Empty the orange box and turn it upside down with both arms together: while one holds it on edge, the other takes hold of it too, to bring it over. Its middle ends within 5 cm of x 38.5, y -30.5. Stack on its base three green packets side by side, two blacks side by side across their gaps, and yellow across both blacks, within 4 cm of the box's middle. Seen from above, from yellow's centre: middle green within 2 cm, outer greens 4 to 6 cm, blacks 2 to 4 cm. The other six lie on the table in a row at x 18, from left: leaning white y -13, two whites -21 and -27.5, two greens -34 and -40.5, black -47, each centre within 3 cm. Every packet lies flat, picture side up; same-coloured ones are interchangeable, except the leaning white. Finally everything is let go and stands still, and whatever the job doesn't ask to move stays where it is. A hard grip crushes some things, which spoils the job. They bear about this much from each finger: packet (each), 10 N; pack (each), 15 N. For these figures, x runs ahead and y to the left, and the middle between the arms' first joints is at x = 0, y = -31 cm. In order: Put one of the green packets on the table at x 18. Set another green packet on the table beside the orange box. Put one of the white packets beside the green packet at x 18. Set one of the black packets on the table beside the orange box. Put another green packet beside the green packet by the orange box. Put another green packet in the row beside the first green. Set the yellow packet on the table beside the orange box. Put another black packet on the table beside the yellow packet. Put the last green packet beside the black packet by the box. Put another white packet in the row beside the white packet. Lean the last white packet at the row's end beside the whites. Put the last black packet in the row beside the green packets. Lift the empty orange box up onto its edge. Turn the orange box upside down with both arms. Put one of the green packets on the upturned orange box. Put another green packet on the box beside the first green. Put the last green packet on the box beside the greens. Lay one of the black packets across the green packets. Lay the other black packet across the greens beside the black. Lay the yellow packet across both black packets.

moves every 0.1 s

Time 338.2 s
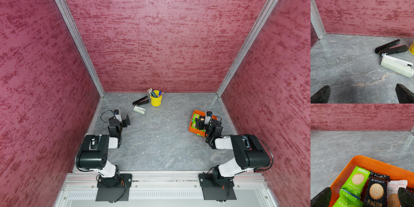C550 R590699380497534594600500504092 L438694381495528596600495507092

R499499497493503501495
R499498494486505503495
R499494492481507504492
R501491493479509505494
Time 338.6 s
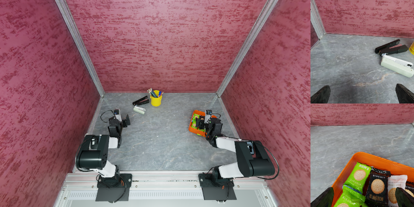C550 R589697379498544590600502501084 L438694381495528596600495507092

R503501489475511505492
R503511484471511505495
R503514480471512505492
R503511480472512505494
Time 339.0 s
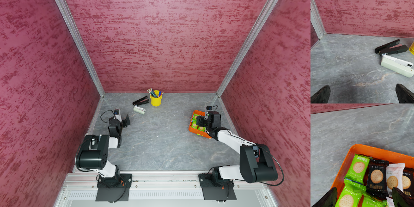C550 R589697378503562578600505492076 L438694381495528596600495507092

R503510480473512505492
R503511481472512505495
R504514481472512504492
R505515480471512504494
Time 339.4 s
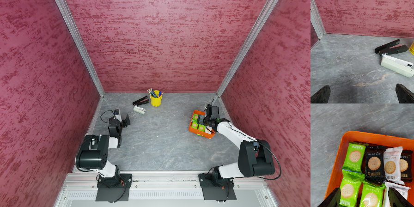C550 R590698375507581558598507479064 L438694381495528596600495507092

R504514480474511504487
R504511481477510504490
R503511481478509504491
R501510483478508504500
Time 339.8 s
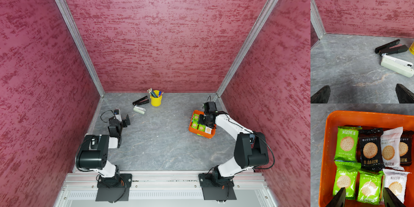C550 R590701372508591541596504471052 L438694381495528596600495507092

R501507486483507503500
R501506486483507503500
R501506485482508504500
R501505488483508504500
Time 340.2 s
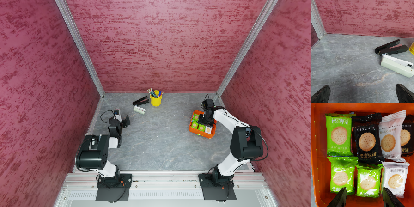C550 R590704370508597523594501465050 L438694381495528596600495507092

R501503489487506503500
R501501488491504502500
R501499491495503501500
R501498494497502501500
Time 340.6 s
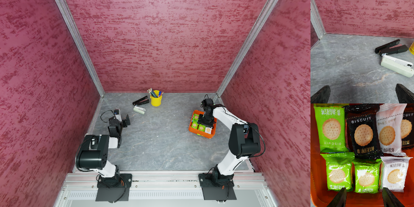C550 R590705368507598516592500462050 L438694381495528596600495507092

R501498497498502501500
R501498497
R501498498
hold
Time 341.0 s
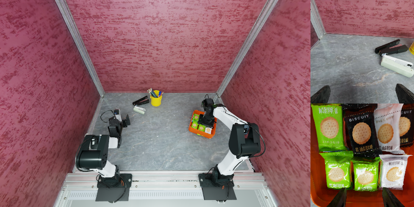C550 R590705367506599515592500461050 L438694381495528596600495507092

hold
hold
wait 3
R501510500
R501518499
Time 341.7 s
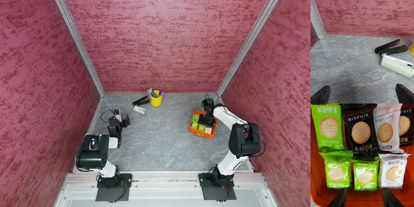C550 R590705367506599514592500460050 L438694381495528596600495507092

R501521498
R501524496
R500521498
R500518499
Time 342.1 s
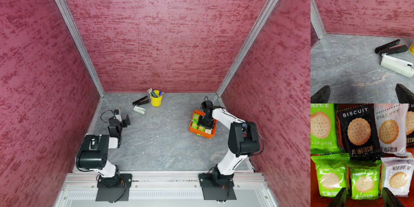C550 R591710367506599514592500460050 L438694381495528596600495507092

R500514499
R500513498
R500514498
R500515497
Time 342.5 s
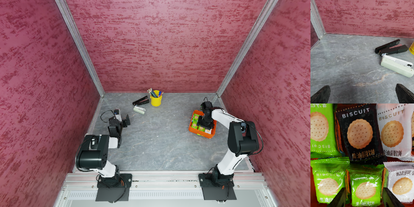C550 R591713367506599515592500460050 L438694381495528596600495507092

R500516496
R500515496
R500511496
R500509496
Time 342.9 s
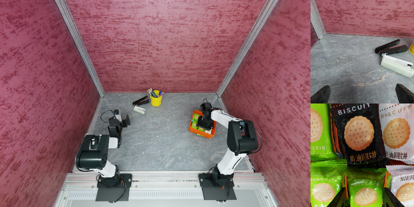C550 R591715367506599515592500460050 L438694381495528596600495507092

R500507496
R500507495
R500507495
R500507494
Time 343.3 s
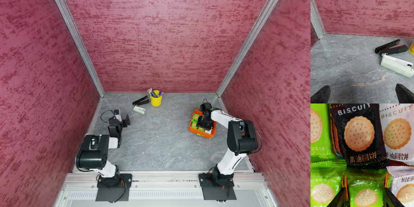C550 R591716367506599515592500460050 L438694381495528596600495507092

R500505495
R500503498
hold
hold
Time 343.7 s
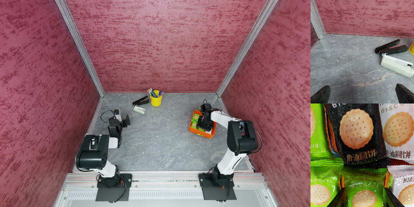C550 R591717366506599514592500460050 L438694381495528596600495507092

hold
hold
R500500499499500499489
R500500499499500499489
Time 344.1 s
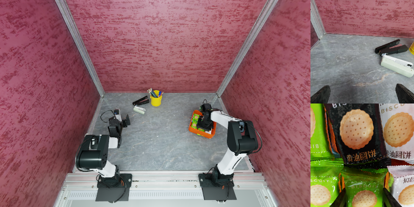C550 R591717366506599514592500460043 L438694381495528596600495507092

R500500499499500499494
hold
hold
hold
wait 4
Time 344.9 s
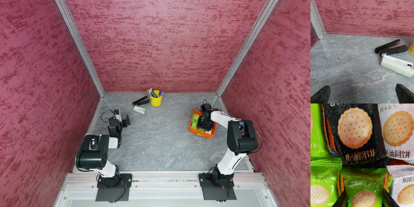C550 R591717366507599514592499460040 L438694381495528596600495507092

hold
hold
R500489502
R501479503
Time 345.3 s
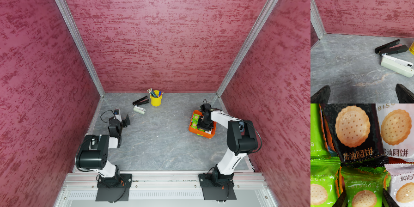C550 R591716366507599512592498460040 L438694381495528596600495507092

R501459506
R501444507
R500433504
R500427498
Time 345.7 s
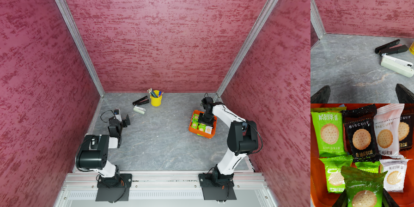C550 R591702370507599513592498460040 L438694381495528596600495507092

R501447493
R501468490
R501487488
R501492492
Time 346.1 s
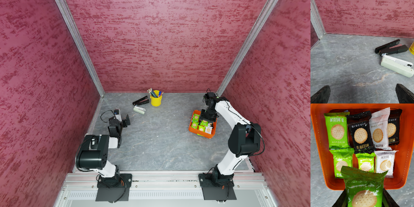C550 R591693368508599511592497460040 L438694381495528596600495507092

R501492498
R501491500503499501500
R500491501504500501500
R500492501503499501500
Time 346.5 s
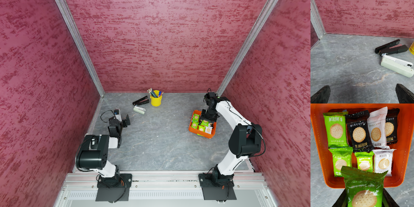C550 R591692368508599512591498459040 L438694381495528596600495507092

R499496501
hold
R498502501
R498502501
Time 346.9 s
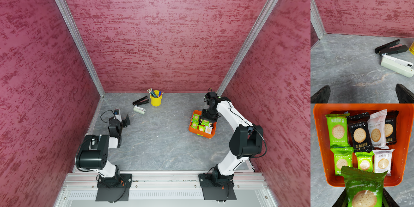C550 R591691368507599513592499460040 L438694381495528596600495507092

R499502501
R499502501
R499502501
hold
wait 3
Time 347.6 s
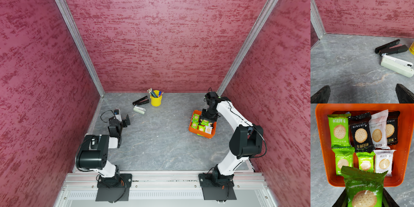C550 R591691368507599514592499460040 L438694381495528596600495507092

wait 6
R487502492500498500500
R474502484500496500500
R465500478500494500500
R461492477502494500500
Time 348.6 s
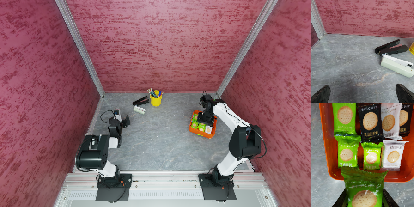C550 R583694363506599511594498467040 L438694381495528596600495507092

R463487478504496500500
R468489478504497500500
R468493476503498500500
R469496475502498499500
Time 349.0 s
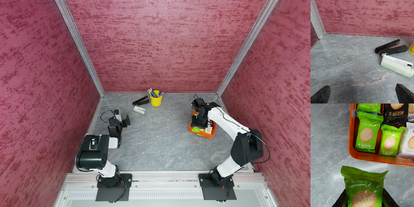C550 R571693355504599512597499475040 L438694381495528596600495507092

R470496477502498499500
R470499477503498499500
R470501477503498499500
R471502478503498500500
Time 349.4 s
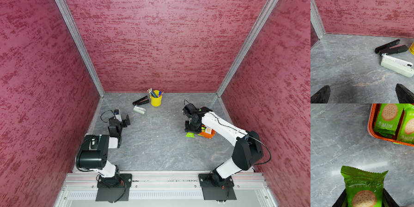C550 R559695347504599511598498482040 L438694381495528596600495507092

R470504481504498500500
R470505482504498500500
R471506482504498500500
R470507483504498500500
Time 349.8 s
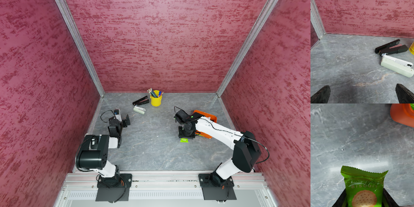C550 R550698340503599512599498489040 L438694381495528596600495507092

R470510482503498500500
R471512483503498500500
R470515483502498499500
R470516483502498499500
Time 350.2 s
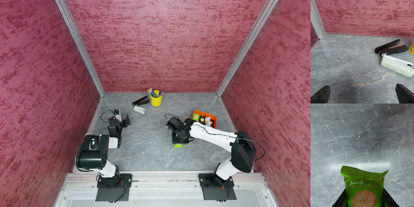C550 R538702332501599513600500496040 L438694381495528596600495507092

R470515483502498499500
R472519485503499499500
R476521488503499499500
R480522491
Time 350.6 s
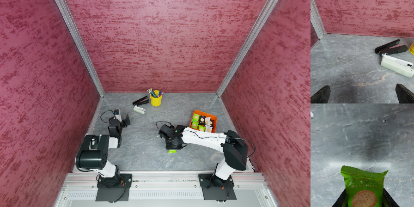C550 R529707327500599513600499502040 L438694381495528596600495507092

R489522496
R495520500503502499500
R499518502503502499500
R499515503503502499500
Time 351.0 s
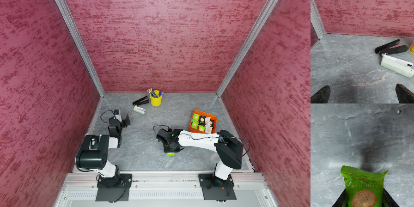C550 R526715325501599514600499502040 L438694381495528596600495507092

R499510503
R500507503
R501507502
R503509502
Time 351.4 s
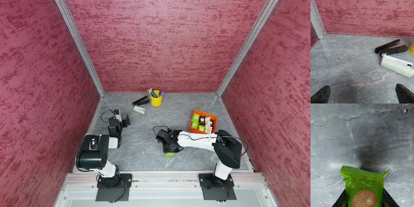C550 R525717325500599514600500502040 L438694381495528596600495507092

R503510501
R503510501
R503509501
R503507501
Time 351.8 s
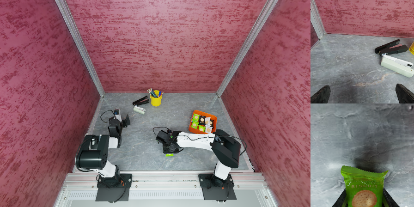C550 R525720325500599514600500501040 L438694381495528596600495507092

R503504501
R502502501502501498507
R503502501501501498507
R503502501501501498505
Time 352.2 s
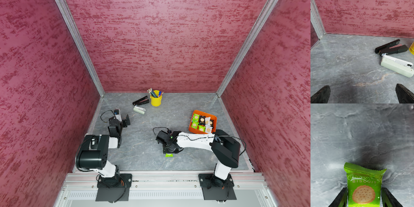C550 R525720325499599514600500501047 L438694381495528596600495507092

R503502501
R503502501
R503501500
hold
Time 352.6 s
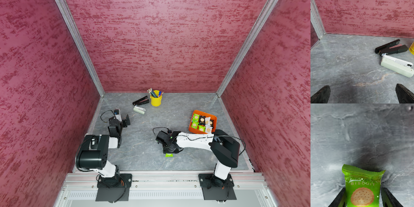C550 R526720325501599515600499501047 L438694381495528596600495507092

hold
hold
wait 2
R501487499
R501473500
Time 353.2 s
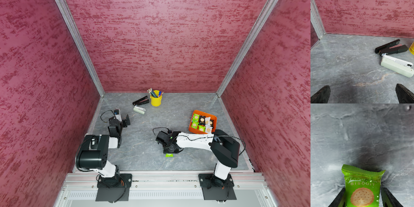C550 R526721325501599515600499500047 L438694381495528596600495507092

R503458505501503501506
R503444511502506504506
R512446519503508506500
R523455525502508505500
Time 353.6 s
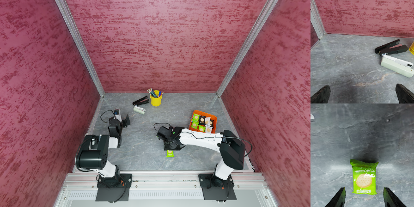C550 R528708328501599516600500496052 L438694381495528596600495507092

R532466527501508503500
R532471527501506503500
R528471527501504504500
R526470529502503506500
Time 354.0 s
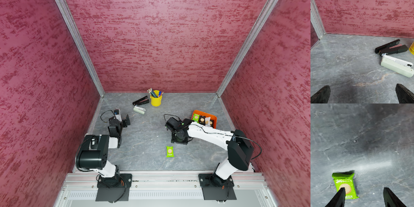C550 R541703336505599515599498484053 L438694381495528596600495507092

R514475521502500506500
R514475520502499506500
R516475522502500506500
R522472528503501507500
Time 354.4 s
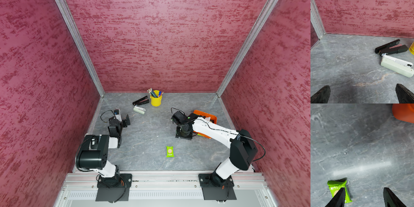C550 R547700341505599514598498481053 L438694381495528596600495507092

R516474523503501506500
R516476522504500506500
R517477523503500506500
R524477529503502507500
